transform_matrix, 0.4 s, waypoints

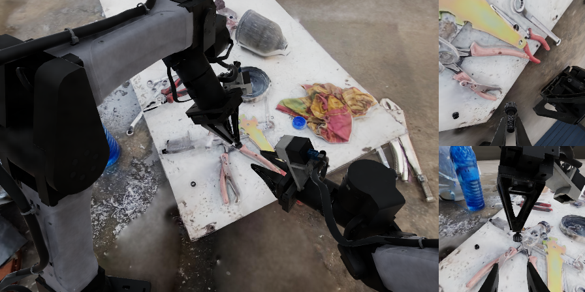R 260 -43 111, 53 82 -20, 84 -54 -1, 28. L 305 17 118, -39 -47 -79, -24 -78 58, 9. Camera 54 -7 562, 46 10 -88, 11 -99 -5
right matrix: 0.114 0.839 0.532 0.260 0.162 -0.545 0.823 -0.043 0.980 -0.008 -0.198 0.111; gripper: 0.028
left matrix: 0.890 -0.242 -0.386 0.305 -0.415 -0.778 -0.471 0.017 -0.186 0.580 -0.793 0.118; gripper: 0.009

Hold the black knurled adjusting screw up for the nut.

right matrix: 0.114 0.818 0.564 0.273 0.147 -0.575 0.805 -0.038 0.982 -0.009 -0.186 0.115
left matrix: 0.890 -0.253 -0.379 0.307 -0.432 -0.734 -0.525 0.017 -0.145 0.631 -0.762 0.133; gripper: 0.002
